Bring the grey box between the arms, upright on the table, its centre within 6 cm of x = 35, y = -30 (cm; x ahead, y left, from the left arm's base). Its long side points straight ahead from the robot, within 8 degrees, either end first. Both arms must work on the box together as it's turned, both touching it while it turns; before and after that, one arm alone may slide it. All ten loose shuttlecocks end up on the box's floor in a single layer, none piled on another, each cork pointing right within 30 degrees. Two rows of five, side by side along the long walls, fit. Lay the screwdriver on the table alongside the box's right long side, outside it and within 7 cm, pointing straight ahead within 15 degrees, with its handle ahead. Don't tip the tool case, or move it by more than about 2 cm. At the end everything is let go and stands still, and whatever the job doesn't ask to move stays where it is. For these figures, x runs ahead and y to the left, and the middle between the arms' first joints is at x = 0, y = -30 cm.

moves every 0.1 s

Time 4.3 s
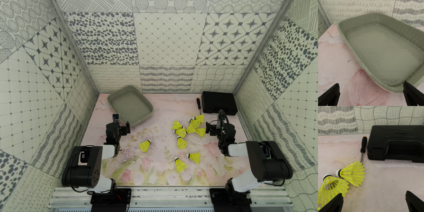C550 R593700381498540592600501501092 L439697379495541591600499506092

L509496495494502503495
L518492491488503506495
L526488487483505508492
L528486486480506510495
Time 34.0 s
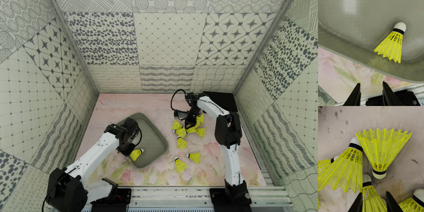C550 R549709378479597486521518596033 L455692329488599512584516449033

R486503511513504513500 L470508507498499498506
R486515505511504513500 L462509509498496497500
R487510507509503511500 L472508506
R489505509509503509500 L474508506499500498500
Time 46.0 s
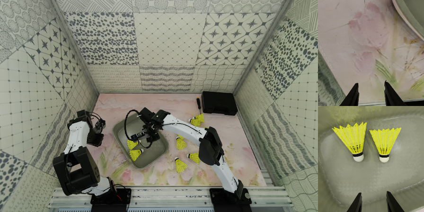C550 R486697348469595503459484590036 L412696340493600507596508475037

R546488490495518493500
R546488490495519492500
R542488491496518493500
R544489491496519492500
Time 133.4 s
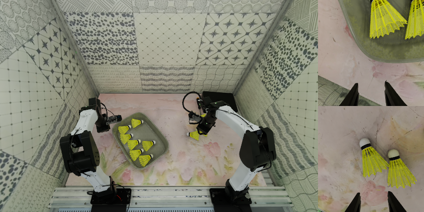C550 R567697361491600504563502578040 L418696366499597523534522409039

R479505510502482503500 L473500485498504499500
R483504508501486503500 L483499490499504499500
R482505508502485503500 L493499496500504499500
R480506509502484503500 L499498501501504499500
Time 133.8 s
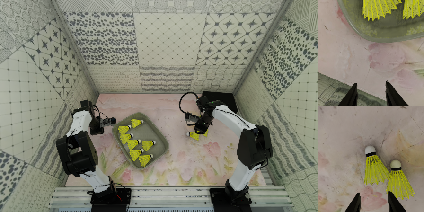C550 R563698363490599505551501586040 L412696362500598520532519407041

R479507509502483503500 L501498503502502499500
R482506508502486503500 L500498503
R485506507501488503500 L500497504
R486506507501490503500 L500498504
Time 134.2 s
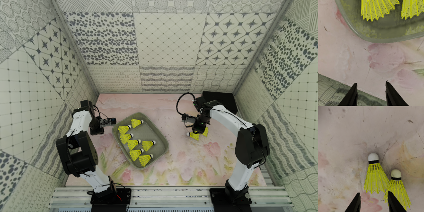C550 R559699364488599505541500591040 L413696362500598520531519407041

R485507507501490503500 L500498504
R485507506501490503500 L499498503
R485507506501490503500 L499498503
R486506506501491503500 L498498502
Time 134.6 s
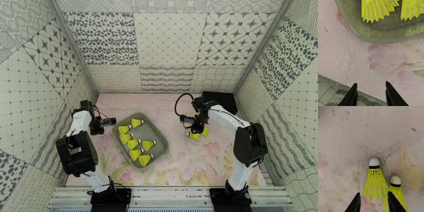C550 R557700365487599505533500594040 L413696362501598520531519407041

R488505506501493503500 L499498502
R490504504500496502500 L499498501
R492503504500497502500 L499498501
R493503503500498502500 L499498501
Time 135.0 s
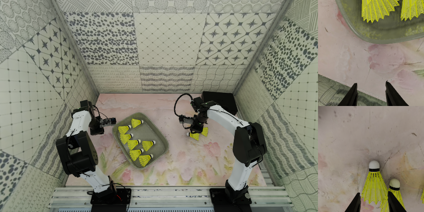C550 R556701366487599506531499595040 L413696362501598521531519407041

R493503503499498502500
R493503503499498502500
R494503502
R496502500
hold
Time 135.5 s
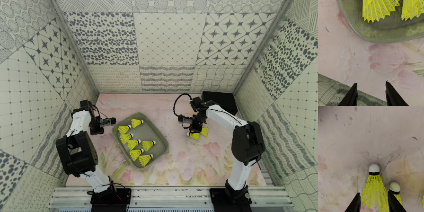C550 R554701366485599505529500596040 L413696363501598521531519407041

hold
hold
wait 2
R499514502
R497526503
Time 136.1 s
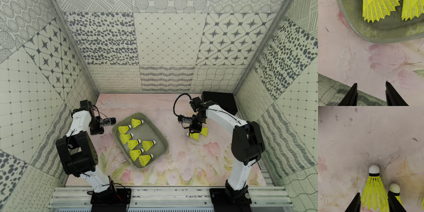C550 R554703367484599505529500596040 L413696363501598521531519407041

R497530502500501500500
R498531500
R498526500
R498522502501502501500
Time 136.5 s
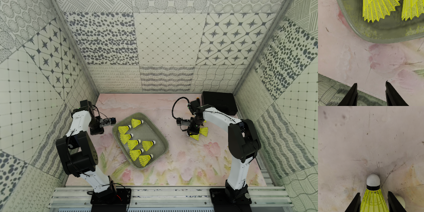C550 R553711368484599505528500596040 L413696363501598521531519407041

R499520500
R500515499
R500513498
R500512498
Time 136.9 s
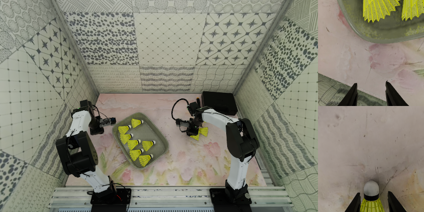C550 R552714369483598507528498596040 L412696363501598521531520407041

R501514496
R501512494498502500500
R502513494498502500500
R501513495498502500500
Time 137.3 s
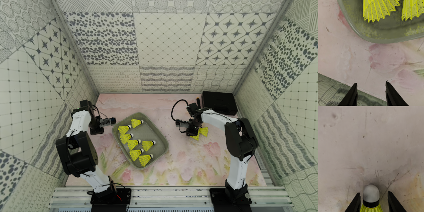C550 R552717369483598507528498596040 L412696363501598521531520407041

R501513495498502500500
R502511495498502500495
R502508494498502500495
R503506494497502499494
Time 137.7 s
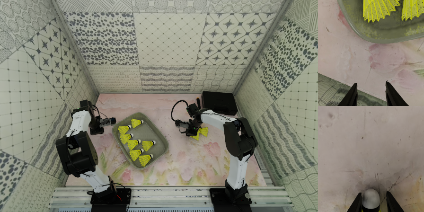C550 R551718370482598507528498596035 L412696363501598521531520407041

R503506493497502499500
R503506493497502499500
R502504495
R502503496
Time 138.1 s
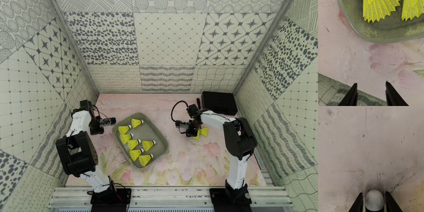C550 R552719369483598506529499596033 L412696363501598521531520407041

R501501498
R501501498500501500495
R501501499500500500495
R501500499500500500492
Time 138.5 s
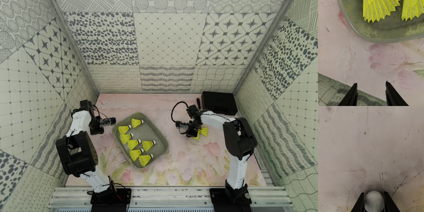C550 R552720368483598505530500595028 L412696363501598521531520407041

R500498502501500500492
R500498502501500500492
R500498502501500500495
R500498502501500500495
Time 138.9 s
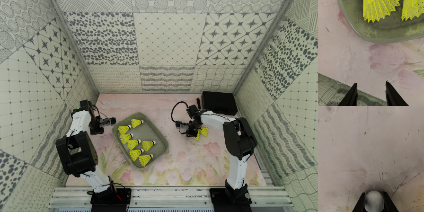C550 R552720368483598505530500595026 L412696363501598521531520407041

R500498502501500500506
R500498502
R500498502
R500498501
R500498501
R500498501
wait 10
R500483501
R500467500
R499444500500502500500
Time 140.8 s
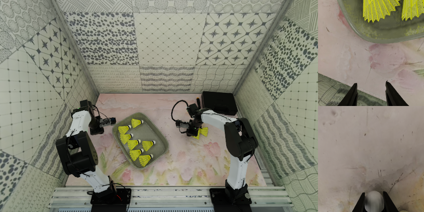C550 R552715369483598506530499595026 L412696363501598521531520407041

R498429498500503500500
R492438491497511499500
R488456482493518497500
R485479476490525496500
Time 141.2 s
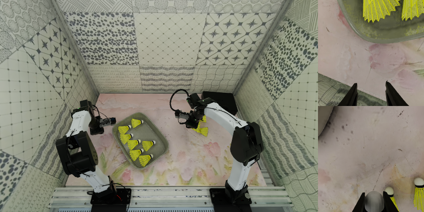C550 R547694370482598511539497592026 L412696363501598521531520407041

R485492476489528495500
R486498481491531496500
R486500486494532496500
R485503490495533496500
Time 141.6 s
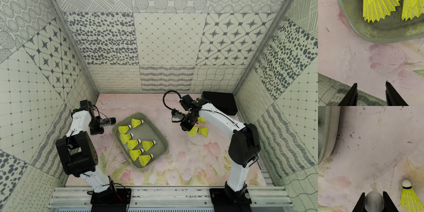C550 R541692363487599509561501579026 L412696363501598521531520407041

R483505491496533496500
R482506493497533497500
R482510493496533496500
R483513493496533496500
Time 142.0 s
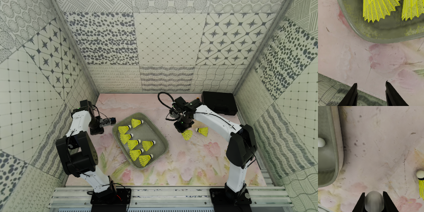C550 R533691360490599510581502558026 L412696363501598521531520407041

R482512493497533496500
R483511493498533496500
R482510493498533496500
R483511494499534496500
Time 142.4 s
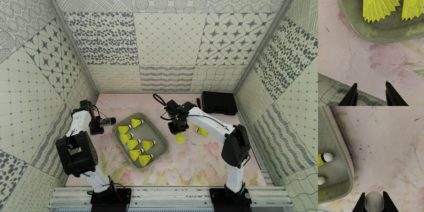C550 R526691357494599511595502532026 L412696363501598521531520407041

R483512494499534495500
R484512493499533495500
R484511494499533495500
R485511493500533495500
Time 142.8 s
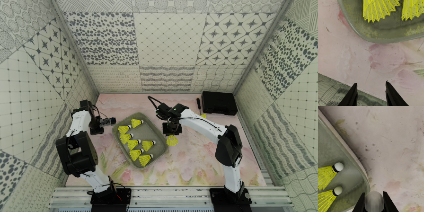C550 R518692354498599512600502503026 L412696363501598521531520407041

R486512493501533495500
R486513492501533494500
R486514492501533494500
R486517493502533494500
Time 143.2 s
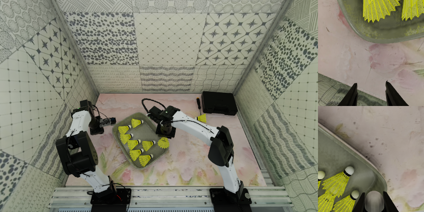C550 R511693351501599513596502474026 L412696363501598521531520407041

R488521493502533494500
R489529493502532493500
R489536494502531492500
R494542496501524492500
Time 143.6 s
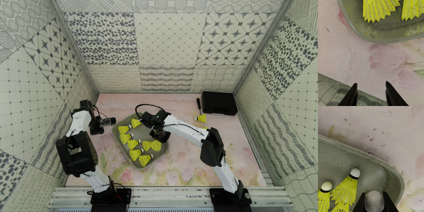C550 R505699348507599513585501448026 L412696363501598521531520407041

R499543498501517492500
R503533501501511493500
R505532503501507493500
R506532503500503493500
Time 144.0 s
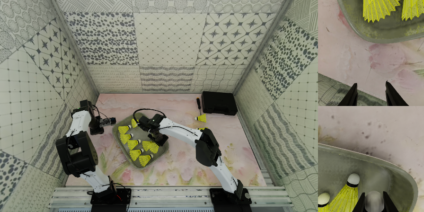C550 R503705347509599512579500438026 L412696363501598521531520407041

R507534502500502493500
R507531501500501493500
R507529501500501493500
R507526502500500493500
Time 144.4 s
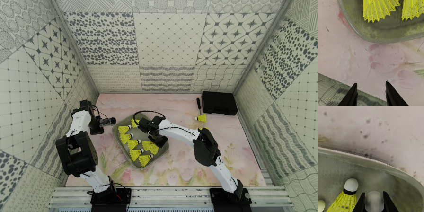C550 R503709347510599511578499438026 L412696363501598521531520407041

R507527501500500493500
R508527501499500493500
R509528501499500492500
R509527501499500493500
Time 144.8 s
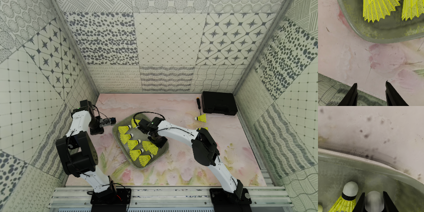C550 R503712347510599511578499438026 L412696363501598521531520407041

R509524500499500493500
R509521500499500493500
R509518501499500493500
R509518500499500493500
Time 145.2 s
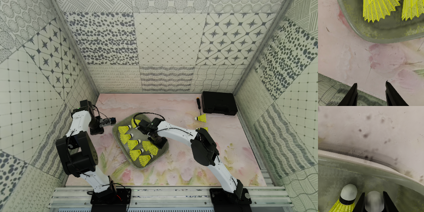C550 R503713347511599511578498438026 L412696363501598521531520407041

R509517500500500493500
R509516501500500494500
R508514500500500494500
R506510500500500496500
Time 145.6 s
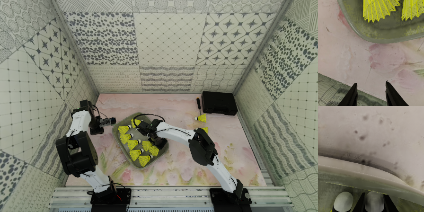C550 R504717347515598511578495438026 L412696363501598521531520407041

R504504500
R503501500
hold
hold
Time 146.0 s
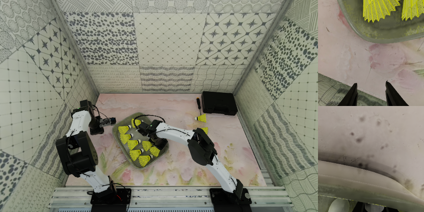C550 R505718347517598511578493438026 L412696363501598521531520407041

R499498500
R499498500
R499498500
R499498500
R499498500
R499498500
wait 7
R499498500500500500514
R500498500500500500511
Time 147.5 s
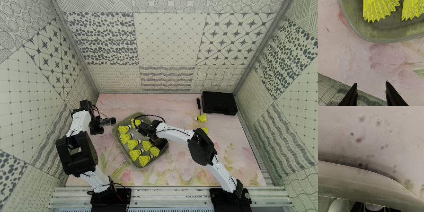C550 R505718347517598511578493438034 L412696363501598521531520407041

R499498500500500500506
hold
hold
hold
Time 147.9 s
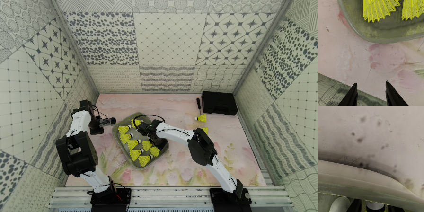C550 R505718348517598511578494438037 L412696363501598521531520407041

R500485499500500501500
R499470498501500502500
R499470499
R498461499502498504500
